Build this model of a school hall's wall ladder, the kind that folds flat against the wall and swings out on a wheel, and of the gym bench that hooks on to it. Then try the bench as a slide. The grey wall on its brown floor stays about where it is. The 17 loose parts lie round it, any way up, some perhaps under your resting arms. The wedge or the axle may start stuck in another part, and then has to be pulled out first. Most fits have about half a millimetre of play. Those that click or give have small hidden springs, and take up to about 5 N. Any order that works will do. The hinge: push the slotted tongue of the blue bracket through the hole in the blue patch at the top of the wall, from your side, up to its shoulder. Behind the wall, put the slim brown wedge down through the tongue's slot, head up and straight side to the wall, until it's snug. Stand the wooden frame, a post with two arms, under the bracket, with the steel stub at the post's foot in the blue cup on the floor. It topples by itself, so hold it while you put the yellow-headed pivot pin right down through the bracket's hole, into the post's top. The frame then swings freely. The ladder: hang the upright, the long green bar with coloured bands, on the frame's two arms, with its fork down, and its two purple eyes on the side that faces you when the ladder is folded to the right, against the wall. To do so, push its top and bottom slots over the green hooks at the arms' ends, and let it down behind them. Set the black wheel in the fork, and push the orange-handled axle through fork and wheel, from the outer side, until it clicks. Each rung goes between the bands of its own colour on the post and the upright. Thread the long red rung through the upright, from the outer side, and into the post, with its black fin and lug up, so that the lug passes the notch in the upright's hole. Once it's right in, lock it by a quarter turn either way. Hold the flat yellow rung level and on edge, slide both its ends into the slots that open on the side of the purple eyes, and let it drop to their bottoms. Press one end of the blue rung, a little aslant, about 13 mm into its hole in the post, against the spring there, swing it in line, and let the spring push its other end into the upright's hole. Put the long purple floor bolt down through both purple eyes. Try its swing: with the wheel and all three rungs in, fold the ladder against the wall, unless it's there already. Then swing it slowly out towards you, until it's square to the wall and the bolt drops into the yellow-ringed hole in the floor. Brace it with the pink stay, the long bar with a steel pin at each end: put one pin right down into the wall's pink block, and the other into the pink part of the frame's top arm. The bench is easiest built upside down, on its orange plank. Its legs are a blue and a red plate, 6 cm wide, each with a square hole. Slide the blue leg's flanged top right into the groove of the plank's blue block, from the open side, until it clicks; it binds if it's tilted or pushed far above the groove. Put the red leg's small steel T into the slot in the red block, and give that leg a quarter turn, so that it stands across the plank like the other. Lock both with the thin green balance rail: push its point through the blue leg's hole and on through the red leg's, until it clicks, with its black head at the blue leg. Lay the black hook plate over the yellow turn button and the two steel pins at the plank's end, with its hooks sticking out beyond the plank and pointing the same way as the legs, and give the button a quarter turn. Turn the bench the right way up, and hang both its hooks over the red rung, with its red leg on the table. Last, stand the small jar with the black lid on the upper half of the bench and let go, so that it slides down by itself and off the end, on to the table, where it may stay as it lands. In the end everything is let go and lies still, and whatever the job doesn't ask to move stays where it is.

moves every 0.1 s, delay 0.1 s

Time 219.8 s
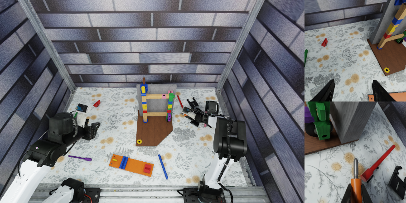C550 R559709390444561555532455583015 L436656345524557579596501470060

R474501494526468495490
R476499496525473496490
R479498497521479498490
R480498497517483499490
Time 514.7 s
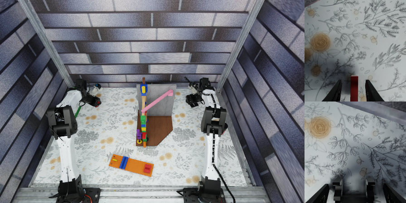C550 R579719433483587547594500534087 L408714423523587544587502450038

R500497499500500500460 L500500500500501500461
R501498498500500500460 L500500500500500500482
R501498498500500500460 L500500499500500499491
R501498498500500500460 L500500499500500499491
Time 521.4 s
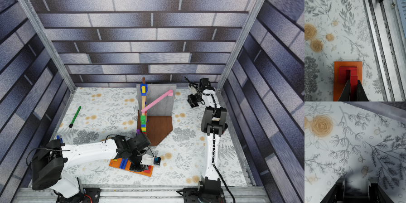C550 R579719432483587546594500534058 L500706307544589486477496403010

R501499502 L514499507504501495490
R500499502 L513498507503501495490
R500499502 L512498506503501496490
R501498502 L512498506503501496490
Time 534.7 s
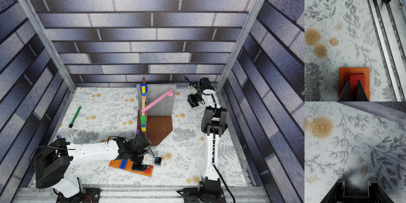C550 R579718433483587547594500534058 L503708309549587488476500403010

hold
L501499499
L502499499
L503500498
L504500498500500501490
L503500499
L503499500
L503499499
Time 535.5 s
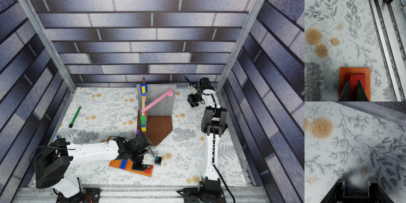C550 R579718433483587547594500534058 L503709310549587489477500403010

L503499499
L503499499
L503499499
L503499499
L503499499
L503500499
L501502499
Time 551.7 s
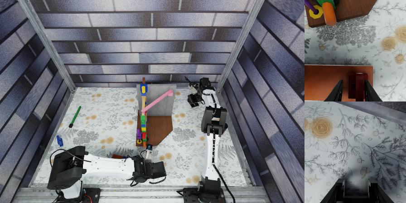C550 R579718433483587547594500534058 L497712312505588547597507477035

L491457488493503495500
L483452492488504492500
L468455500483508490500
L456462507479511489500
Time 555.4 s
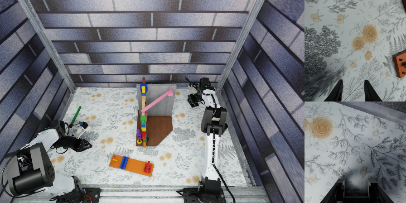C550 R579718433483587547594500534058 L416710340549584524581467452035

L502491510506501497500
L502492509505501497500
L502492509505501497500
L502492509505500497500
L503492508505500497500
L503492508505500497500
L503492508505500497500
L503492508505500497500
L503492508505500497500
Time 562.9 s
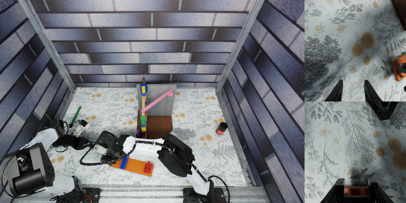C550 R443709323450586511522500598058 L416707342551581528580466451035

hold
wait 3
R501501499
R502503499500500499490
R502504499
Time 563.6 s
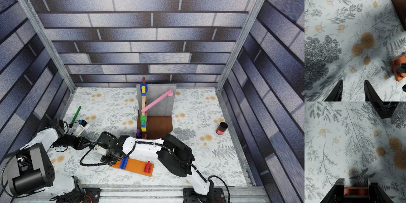C550 R443709323451586511522500597058 L416707342551581528580466451035

R502504499
R502505499500499499490
R502505499
R501504499
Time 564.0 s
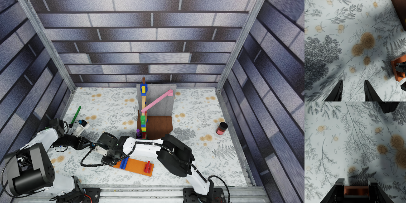C550 R444711323452587511522500597058 L416707342551581528580466451035

R502505499499499500490
R501503499
hold
hold
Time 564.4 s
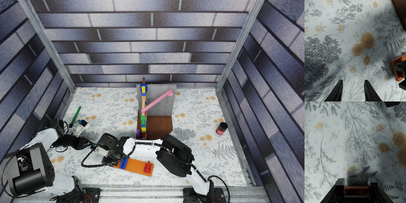C550 R445712323452587511522500597058 L416707342551581528580466451035

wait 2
R500500500
R499500500500498500490
R500501500
R500502500
R500502500
R500503500
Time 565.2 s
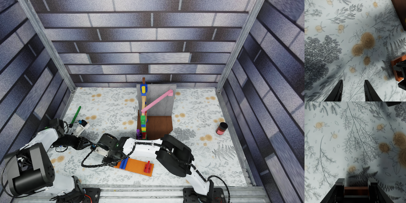C550 R444713323452587511522500598058 L416707342551581528580466451035

R500504500
R501505499
R501505499
R501505499
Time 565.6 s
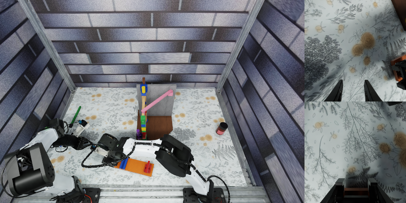C550 R444714323452587511522500598058 L416707342551581528580466451035

R501505500
R501505499
R501505499
R501505500
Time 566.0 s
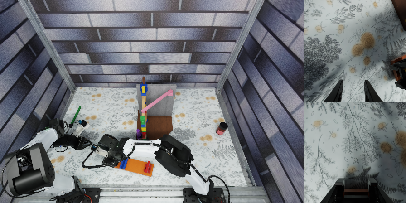C550 R444715323452587511522500598058 L416707342551581528580466451035

R501505500
R502506499
R502506499
R502506499499499499490
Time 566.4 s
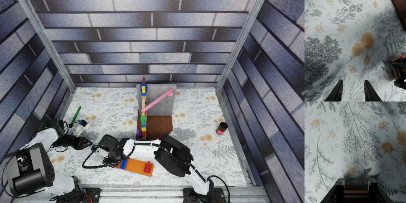C550 R444716323451587511522500598058 L416707342551581528580466451035

R502506499
R503506499
R503505499
R503505499
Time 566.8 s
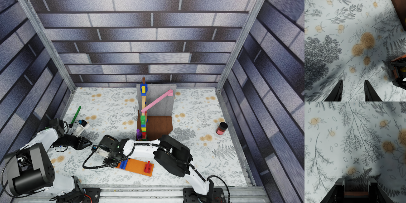C550 R444716323452587511522500598057 L416707342551581528580466451035

R503506499
R503505499
R503506499
R503505499
R503506499
R503506499
R503506499
R503505499
R503505499
R500500500500500500490
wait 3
R500499501500500500526 L494499499496497502505
R499498501500500501526 L488499498492494504505
R499498501500500501523 L478497499486489508500
R499498501 L469498498481484510500
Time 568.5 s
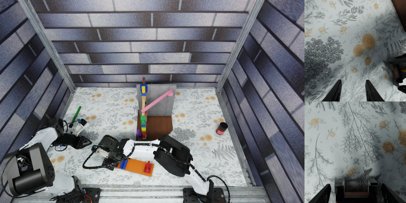C550 R444716323451587511522500598082 L414705344548583528582469453039

R500499500 L459497499476477512500
R501500500 L452498498472471513500
L445497499471466515500
R502501500500500499500 L441498500472464515500
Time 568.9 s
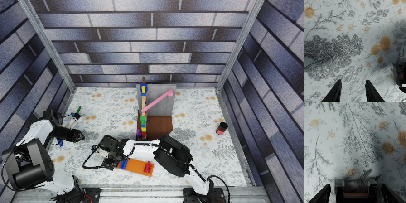C550 R444717323451586511522499598082 L401701349531592523594474478039

R506494499 L439501498474463515500
R511488497499500498500 L439504497476463514500
R521480494498500494500 L443509494479465513500
R529470492498500491500 L447511493482468511500
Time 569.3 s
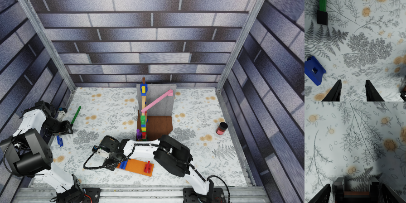C550 R446718322454588510522500598082 L382699353512598514598486514039

R528462493497499486500 L454514491485472510500
R523459494497499483500 L458516492487476509500
R515463498496499480500 L466517492489480507500
R515476498495499475500 L471517493491484506500
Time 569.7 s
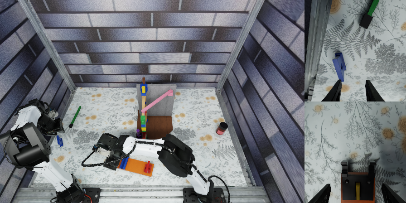C550 R449706321462592507521501598082 L370701354503600507593495536039

R522497495494499471500 L479515493493488504500
R530508492493499469500 L485513494494492504500
R535507490494499471500 L489511495495494503500
R532500490495499475500 L491510496495495503500
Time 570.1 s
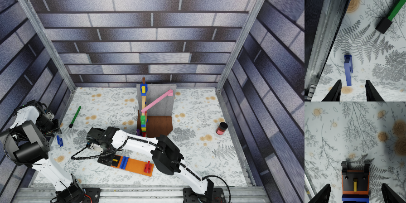C550 R449707322482598502522502598082 L367703353501600504590497543039

R527497491497499480500 L492510496496496502500
R524499492498500483500 L492510495496496502500
R521501493498500487500 L492509495496496502500
R518502494499500490500 L493509495496497502500
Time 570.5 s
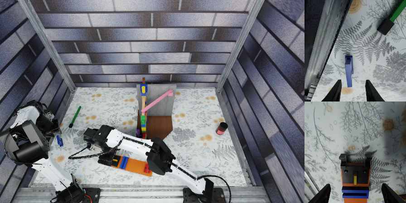C550 R452707321494600500521502598082 L367704353501600504590497544039

R515500495499500492500 L493509495495497502500
R512499496500500494500 L494509495495497502500
R510499497500500495500 L494509495495497502500
R509498497500500495500 L494508495496497502500
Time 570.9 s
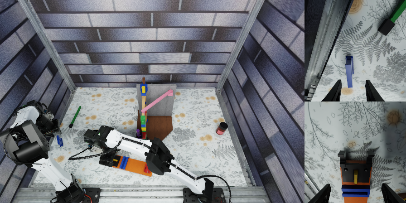C550 R453708321497600499521502598082 L366704353501600504590497544039

R510498497500500495500 L494508495496497502500
R509498497500500495500 L494508495496497502500
R509497497500500496500 L494508495496497502500
R509497497500500496500 L494508495496497502500
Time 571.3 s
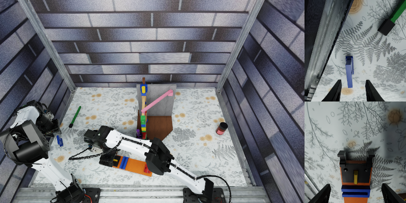C550 R453709321497600499521502598082 L366704353501600504590498544039

R509496497500500496500 L495508495496497502500
R509496497500500496500 L496506496497498501500
R509496497500500496500 L498504497
R509496497500500496500 L499502497
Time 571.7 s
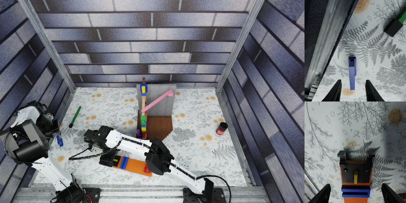C550 R453709321497600499521502598082 L365706352499600501589500546039

R509496497500500496500 L500502498
R510496497500500495500 L500502498
R508496497500500496500 L500502498
R505496498 L500502498
R503498499 L500502498
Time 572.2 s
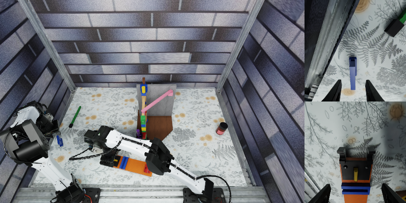C550 R454708320500600499521501598082 L365706352499600501589500546039

R502498499 L500502498
R502498499 L500502498
R502498499 L500502498
R502498499 L501502499
R502498499
R502498499
R502498499
R502498499
R501498499
hold
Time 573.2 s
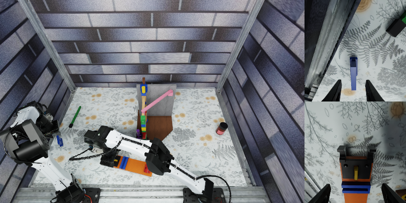C550 R455708320501600499521501598082 L365706352499600501589501546039

hold
hold
hold
hold
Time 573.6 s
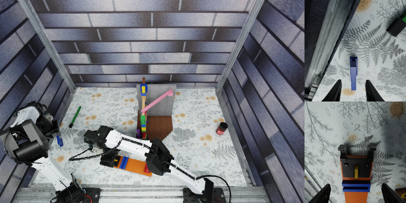C550 R455708320501600499521501598082 L365706351499600500589500546039

hold
hold
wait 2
R497505502501500502460 L499506501
R494510504502501503460 L498511502501499501500
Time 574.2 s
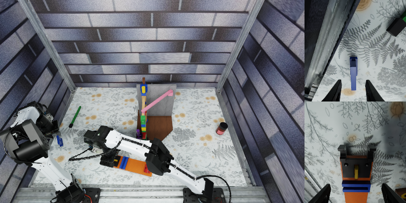C550 R455708320501600499521501598064 L365706351499600500589500546039

R496515503502501502460 L498517501
R496512503502501503480 L499517501
R496509502501500503489 L498514502501499501500
R496502502501500504500 L497509503
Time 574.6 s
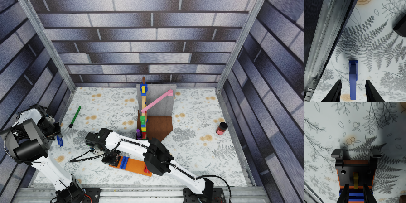C550 R456715320504600499522500598024 L365712350500600499588500547039

R495497502501500504500 L497507503
R497496502501500503500 L498506502
R498495501501500503500 L499507500500500500500
R498496501501500503500 L499507500
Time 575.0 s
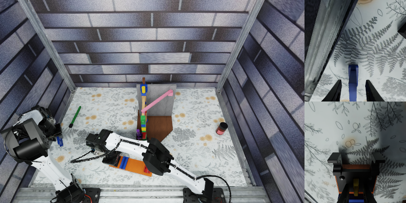C550 R455716320503600499522500598023 L365715351499600500588500548039

R498497501501500503500 L500505500
R499497501 L500504500
R499498501 L500502500
R499498501 L500502500
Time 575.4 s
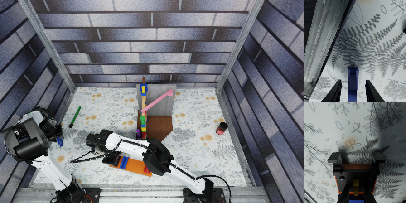C550 R455716320502600499522500598023 L365716350500600499588500548039

R499498501
R499498501
R499498501
R499498501
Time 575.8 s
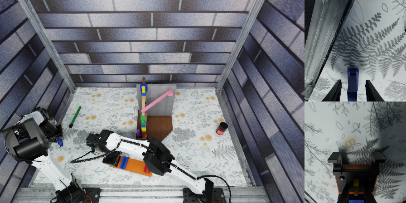C550 R455716320502600499522500598023 L365717350500600500588500548039

R499498501
R499498501
R499498501
R499498501
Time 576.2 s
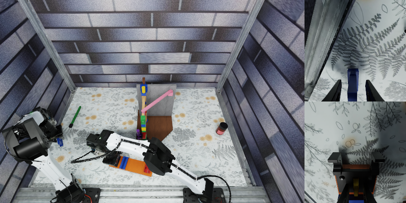C550 R455716320501600500522500598023 L365717350500600500588500548039

R499498501
R499498501
R499498501
R499498501
R499498501
R499498501
hold
R499498500
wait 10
R501498500500500499477 L500500500500500499460
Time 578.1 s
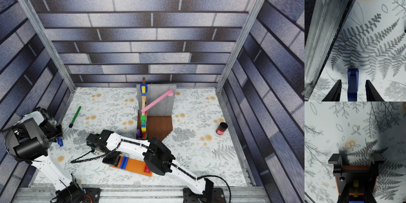C550 R455716320500600500522500598023 L365717350500600500588500548039

R501498500500500499477 L500500500500500499460
R501498500500500499493 L500500500500500500482
R501498500500500499494 L500500500500500500491
R501498500500500500494 L500500500500500499491
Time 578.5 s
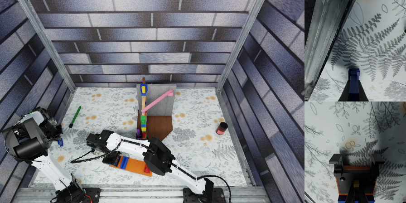C550 R455716320500600500522500598007 L365717350500600499588500548010

R500498500500500500494 L500500500500500499491
R500498500
R501498500
R500498500
R500498500
R500498500
R500498500
R500498500
hold
R500498500
R500498500
R500498500
R500498500
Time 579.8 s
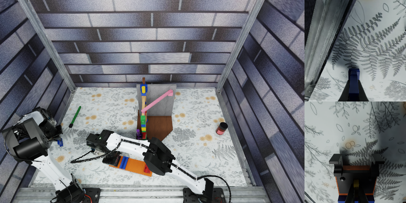C550 R455716320500600500522500598007 L365717350500600499588500548010

R500498501
R500498500
R500498500
R500498500
R500498500
R500498500
R500498500
R500498500
R500498500
R502503500500500499494
R503508500499500498494
R502508500499507498494
R502507500499515498494
R503508500499523498494
R503509500499528498494
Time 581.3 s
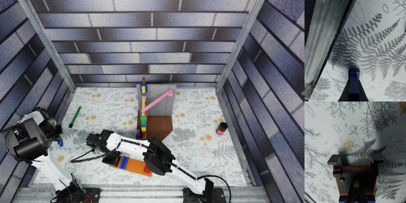C550 R455716320500600500531500595007 L365717350500600499588500548010

R503509500499531498494
R504509500499533498494
R505508499499534497494
R504508499499534498494
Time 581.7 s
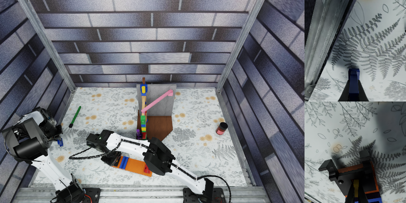C550 R455716320500600500557500583007 L365717350500600499588500548010

R504508499499534498494
R504508499499534498494
R504508499499534498494
R504507499499534498494
